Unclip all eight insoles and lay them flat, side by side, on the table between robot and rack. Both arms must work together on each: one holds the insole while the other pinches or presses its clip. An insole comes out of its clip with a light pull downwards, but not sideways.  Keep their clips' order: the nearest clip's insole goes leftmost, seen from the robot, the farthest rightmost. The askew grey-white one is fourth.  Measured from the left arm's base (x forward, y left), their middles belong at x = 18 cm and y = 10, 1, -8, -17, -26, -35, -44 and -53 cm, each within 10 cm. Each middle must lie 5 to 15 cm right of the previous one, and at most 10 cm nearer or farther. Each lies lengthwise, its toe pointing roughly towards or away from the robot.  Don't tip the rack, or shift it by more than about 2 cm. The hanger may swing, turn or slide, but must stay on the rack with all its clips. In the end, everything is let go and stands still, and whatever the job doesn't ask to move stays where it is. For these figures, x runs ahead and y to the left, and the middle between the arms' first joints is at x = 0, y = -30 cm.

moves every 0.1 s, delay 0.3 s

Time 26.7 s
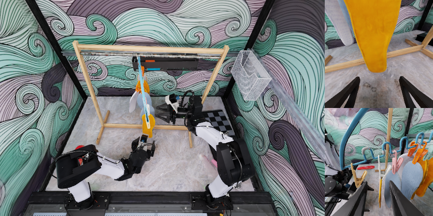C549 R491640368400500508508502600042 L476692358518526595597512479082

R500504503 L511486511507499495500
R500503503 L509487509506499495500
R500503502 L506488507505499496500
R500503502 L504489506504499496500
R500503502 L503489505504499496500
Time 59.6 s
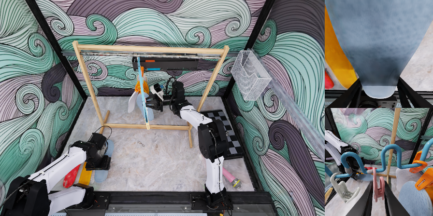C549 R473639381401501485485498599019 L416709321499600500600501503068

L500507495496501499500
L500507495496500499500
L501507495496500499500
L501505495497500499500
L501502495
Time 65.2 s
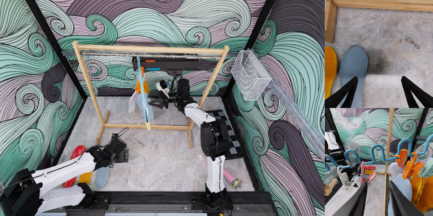C549 R480638386401501486486499599042 L437702340497586550600500505091

R501499524 L530475547529493496500
R501499522500501500500 L528476542526493496500
R502500522 L530474544528493495500
R502501523 L533470546530492494500
R501501522 L530472540527493495500
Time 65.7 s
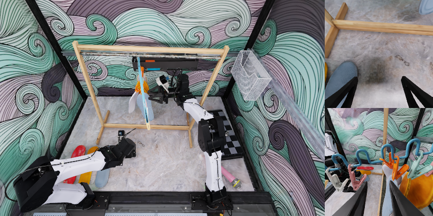C549 R480636394401500487487499599042 L446702351494573568600501507091

R501502521500501500500 L531470540527493495500
R501503520 L533467541529493495500
R502502518 L530470537526493496500
R502503516 L531470536526493496500
R503504514499501500500 L531466536527492496500
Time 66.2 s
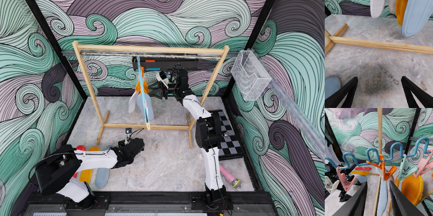C549 R479634400401500487487500599043 L455700362492555583599498511091

R502504513 L530467534525493495500
R502504510 L530468534525493496500
R502504508 L527467534525492496500
R503504507 L526469533524492496500
R503504507 L520471530521493496500
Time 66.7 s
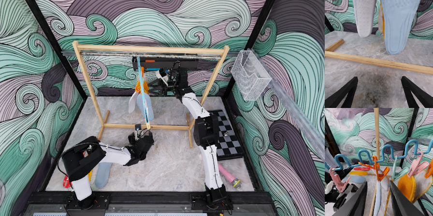C549 R479634404401500488488499599043 L467695374489534593599495514091

R503504507 L513472526518494496500
R502504506 L509475523515495496500
R501502503 L506479520513495496500
L503484518510495497500
R500498499 L501488516508496497500
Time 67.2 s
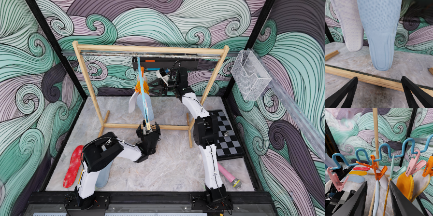C549 R479634406401500489489500599043 L477689385485514598598491516091

R500498499 L500490514507496497500
R500498499 L499492513506497497500
R500498499 L499494513506497497500
R500498499 L500495513506497498500
R500498499 L500496511505498498500
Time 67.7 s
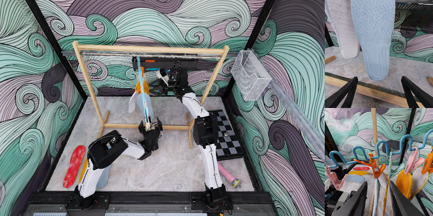C549 R480635406401501489489501599043 L479685390483506598598489517091

R500498499 L500496508504498498500
L499496506504498497500
L500496505504498497500
L500496505504499497500
L499497505503499497500
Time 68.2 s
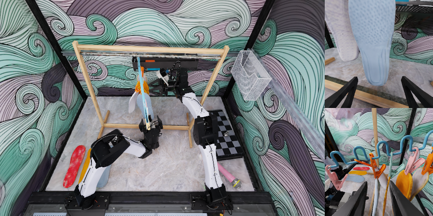C549 R480635406401500489489500599043 L479685393482504598598489518091

L499498505503498497500
L499498505503498498500
L499498505503498498500
L499498505503499498500
L499498505503499497500
L499499505503498497500
L499499504503498497500
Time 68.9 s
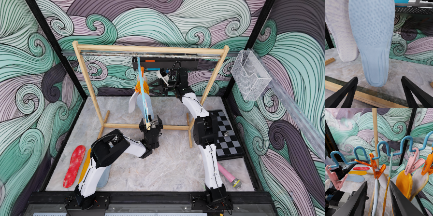C549 R480635406401500488488500599043 L479684393482503598598489518091

L499499504503498497500
L499498504503499497500
L500498504503499497500
L500499504503499497500
L499498504503498497500
L499499504503498497500
L499499504503498497500
L500499504503499497500
L500498504503499497500
L500498504503499497500
L499499504503498497500
L499498504503498497500
L499499504503498497500
R496499500 L497499506503500497495
R492499499 L494500507502500497495
R484499498 L491501508502501497495
R479499498 L489503508502502498500
R473500497 L492502507502502498500
R471504498 L496498506503501497500
R475509501 L499495507503501496500
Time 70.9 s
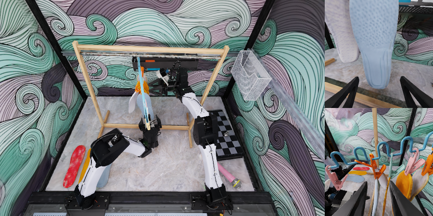C549 R479634406401500488488499599043 L477685394482504598598489518086

R480512504497502499500 L499495509503501496500
R487513506497502499500 L498495513503500496500
R491512507497502499500 L498495515503500496500
R493511506 L500495515503500496500
R493510505 L500497514503500497500
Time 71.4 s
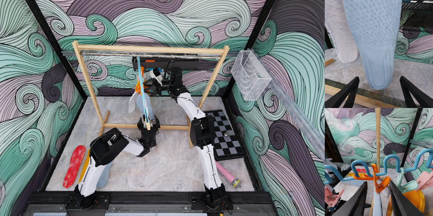C549 R471632403401500487487497599043 L475686396483504599598490517085

R494510505 L501500511503500498500
R494510504 L500502511
R494510504 L500502512
R494510504 L500499513502500498500
R494511504 L500498511502500498500
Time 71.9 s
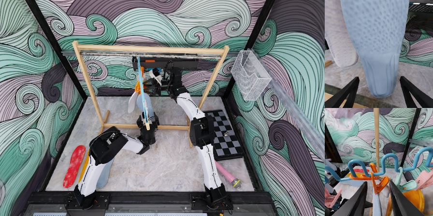C549 R471632404401500488488498599043 L474685399483504599598488517085

R494510504 L501499508502500498500
R494510504 L502500505502500498500
R494511504 L502500505503500498500
R494510504 L501499505503500498500
R494510504 L502499505503500498500
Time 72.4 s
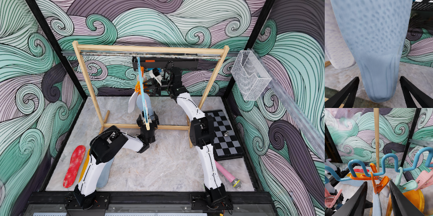C549 R471632404401500488488498599043 L474685401483504599598489517085

R494510504 L501499505503500497500
R494511504 L501499505503500497500
R494510504 L501499505503499497500
R494509504 L501499505503499497500
R495508503 L501499505503499497500
R495507502 L501499505503499498500
R496506502 L500499505503499498500
R496506502 L499499504502499498500
R496506502 L499497503502499498500
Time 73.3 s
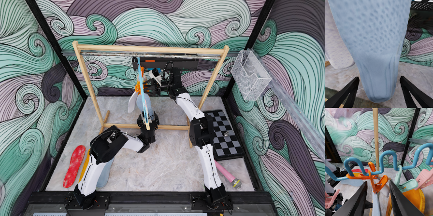C549 R470633404401500488488498599043 L474685402484504599598488517085

R496506502 L499497503503499498500
R496506502 L499497503503499498500
R496506502 L499496503503499498500
R497505501 L499497503502499498500
R499502500 L499497503502499498500
L499497503502499498500
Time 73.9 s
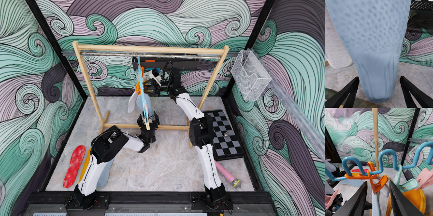C549 R470634404401500489489499599043 L474686402484504599598488517085

L499497503502499498500
L499497503502499498500
L499497503502499498500
L499498502
L499499502
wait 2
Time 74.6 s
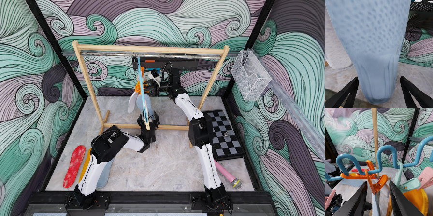C549 R469635405401500489489500599043 L475685402484503599598487517085

hold
L499499501501498499500
L499499502501497499500
L499500503500495499500
L499500502500494499500
L499501501499496500500
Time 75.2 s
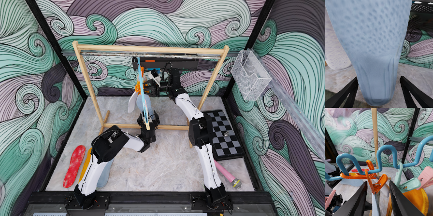C549 R469635405401500489489500599043 L475685403483502599598486517085

R500498500 L499504499498497501500
R500498500 L499505498
R500498500 L500505498
R500498500 L501504498
R500498500 L501503498
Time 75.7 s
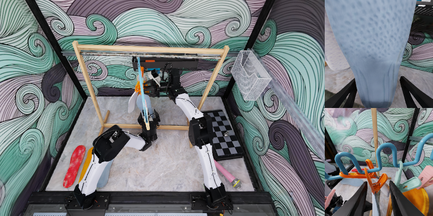C549 R469636405401501489489500599043 L474684404479501598596484521085

R500498500 L501503498
R500498500 L501503498
R500498500 L501503498
R500498500 L501503498
L501503498
R500498500 L501502499
R500498500
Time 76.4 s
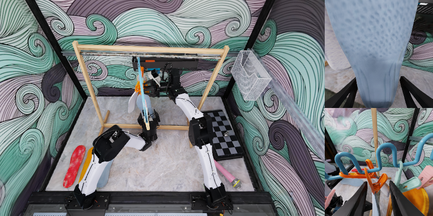C549 R469636405401501489489500599043 L474685404478502598596485522085

R500498500
hold
hold
hold
hold
hold
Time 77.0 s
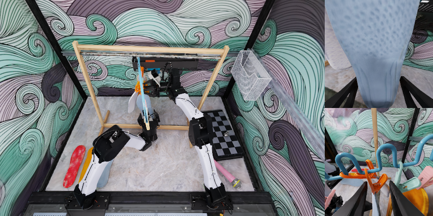C549 R469635405401500489489500599043 L474685404478503597596486523085

hold
L500500500500500500495
L500500500500500500495
L500500500500500500494
L500500500500500500494
L500500500500500500494
L500500500500500500494
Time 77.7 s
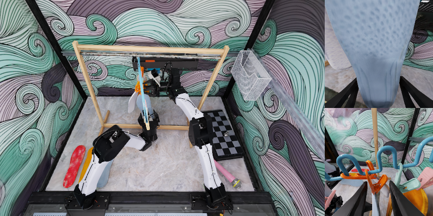C549 R469635405401500489489500599043 L474685404477503597596486523080

L500500500500500500494
L500500500500500500494
L500500500500500500494
L500500500500500500494
L500500500500500500495
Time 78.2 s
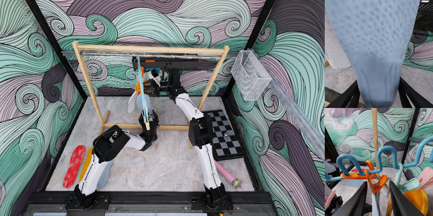C549 R469635405401500489489500599043 L474685404477503597596486523070

L500500500500500500495
L500500500500500500507
hold
hold
hold
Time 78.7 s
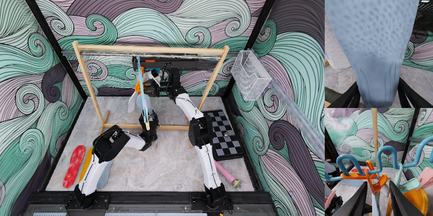C549 R469635405401500489489500599043 L474685404477503597596486523067

R499501500500500500495
R497500500500500500495
R496500499500500500494
R495501499500500500494
R496504499500500500494
R497504498500500500494
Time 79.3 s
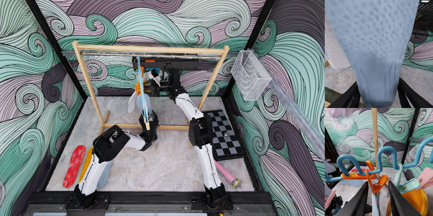C549 R469634405401500489489499599038 L474685404477503597596486523067

R498505498499500500494
R499505497499500499494
R499506496499500499494
R500506495499500499494
R501506495498500499494
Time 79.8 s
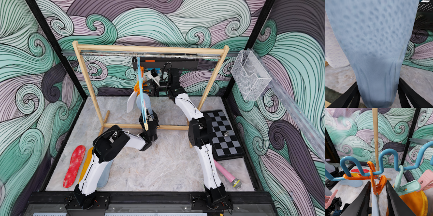C549 R468634404401500489489498599028 L474685404477503597596486523067

R501506495498500499494
R501505496498500499494 L500502500
R500505496497500499495 L500505500
R500505496497500499495 L500508497
R501505496496500498500 L501509495
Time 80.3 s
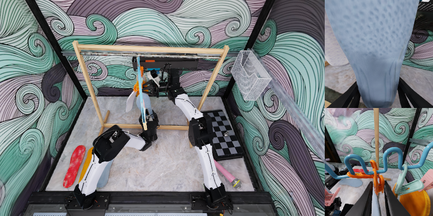C549 R468634404401500489489497599020 L474685404477503597596486523067

R501505496495500498507 L502500489
R501505496495500498500 L504492483
R501505496495500498500 L497487474498501499500
R501505496496500498500 L488480469496501498500
R501505496496500498500 L479473465494500497500
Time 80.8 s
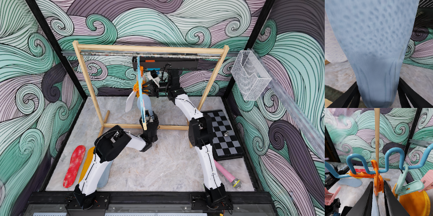C549 R468634404401499489489495599019 L474688403478504597597487522067

R501505496496500498500 L475472463492500496500
R501505496496500498500 L475482462490501497500
R501505497496500498500 L475494460487502499500
R501507497495500498500 L475500459485502499500
R501506497496500498500 L475501457484503499500
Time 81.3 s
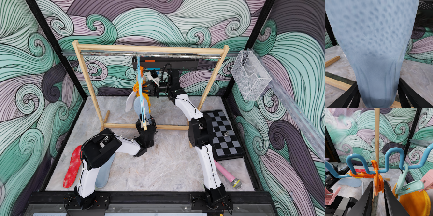C549 R468634403401499489489495599019 L470683391481512597597488521067

R500506497496500498500 L483498469488502499500
R500507497496500498500 L485500467487503498500
R500508497496500498500 L485504464484504498500
R500508497496500498500 L485503465485504498500
R500507497496500499500 L487506464482504499500
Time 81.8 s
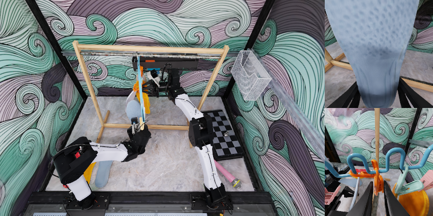C549 R468634403401499489489495599019 L462683377483529594598492520067

R500506497497500499500 L488517462477504501500
R501506497497500499500 L494525459473505502500
R501506497496500498500 L499523459472505501500
R501506497496500498500 L504520459473505500500
R501506497495500498500 L505519458472505500500
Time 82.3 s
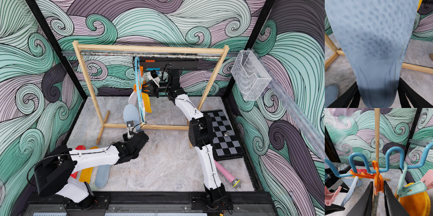C549 R468634403401499489489495599019 L459685365489548587598494516067

R501505497495500498500 L504519454472505500500
R501506497495500498500 L504519452472504500500
R501506497496500498500 L501520448473504501500
R501506497496500498500 L498520447473504502500
R501505497496500498500 L495516458479503502500
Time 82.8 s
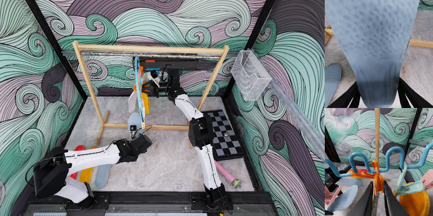C549 R468634403401499489489495599019 L463693352496574567599497510067

R501506497495500498500 L493515458480502502500
R501506497495500498500 L493515457480503502500
R501506497495500498500 L493514460482503501500
R501506497496500498500 L490516460481503502500
R501506497496500498500 L487518461482502502500
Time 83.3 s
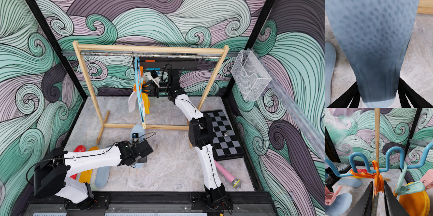C549 R468634403401499489489495599018 L465700336499590544600499505067

R501505498496500498500 L485519461482503503500
R500505498497500499500 L486514471487502503500
R500505498497500499500 L488514479489501502500
R500505498497500499500 L490515485491501502500
R500505498497500499500 L489517487492501503500
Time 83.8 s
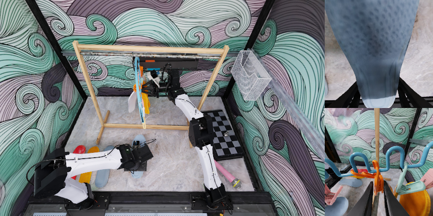C549 R468634403401500489489497599018 L465705323502597525600498501067

R500505498497500499500 L491517488493502503500
R500505498497500499500 L491514491494502502500
R501505498496500498500 L491512493495502502500
R500505498496500498500 L491512495496501502500
R500505498496500498500 L490512495496501503500
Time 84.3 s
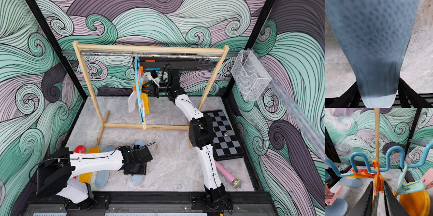C549 R468634403401500489489496599018 L465710319502599515600498499067

R500505499497500499500 L490513495496501503500
R500505499 L490509495497501503500
R500505499 L490507496497501503500
R500505499 L490504496498501503500
R500505499 L489504496498501503500
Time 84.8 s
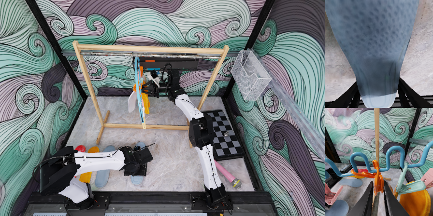C549 R468634403401500489489497599018 L465713318503599512600497499067

R500505499 L489503496499501503500
R500505499 L489503497499501503500
R500505499 L489503496499500503500
R500505499497500499500 L488503496499500503500
R500505499497500499500 L488503496499500503500
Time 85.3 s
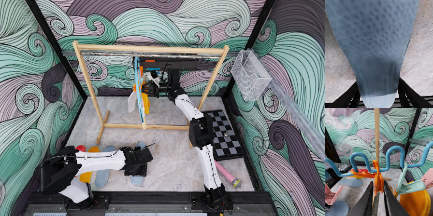C549 R468634403401500489489497599018 L466714318503599511600497498067

R500505499497500499500 L488503496498500503500
R500505499 L489502497499500503500
R500505499 L489502497499500503500
R500505499 L489502497499500503500
R500505499 L489502497499500503500
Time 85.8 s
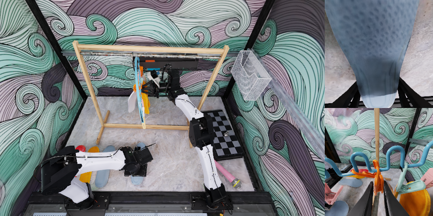C549 R468635403401500489489497599018 L465714318503599511600497498067

R500504500 L489502497499500503500
R500504500 L490502497
R500504500 L493500498
R499504500 L496499499
R500504500 L497498499
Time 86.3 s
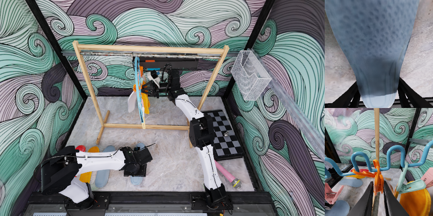C549 R468635403401500489489497599018 L464715317502599510600498498067

R500504500 L497498499
R500504500 L497498499
R500504500 L497498499
R500504500 L497498499
R500504500 L498498500
R500504500 L499498500
R500504500
R500503500
